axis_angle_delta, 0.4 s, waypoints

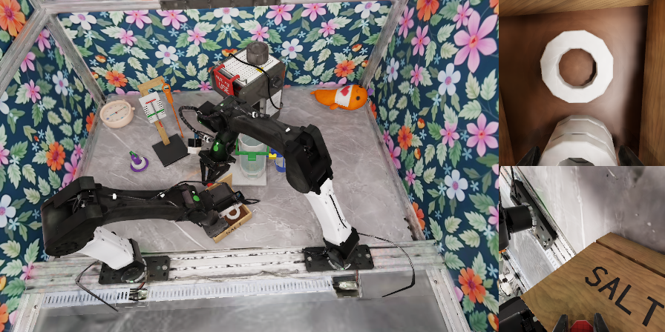R 212 75 157, -50 44 -74, 49 -56 -67, 16. L 133 62 32, 20 -14 -97, -86 -51 -10, 57. Camera -188 -35 875, 53 -2 -85, -5 -100 -1

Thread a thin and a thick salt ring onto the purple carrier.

right position: -0.1 -0.1 0.0; rotation: -0.49 -0.62 -0.62 0.3; gripper: 0.2
left position: -0.1 0.0 0.3; rotation: -0.14 0.34 -0.93 0.6; gripper: 3.6
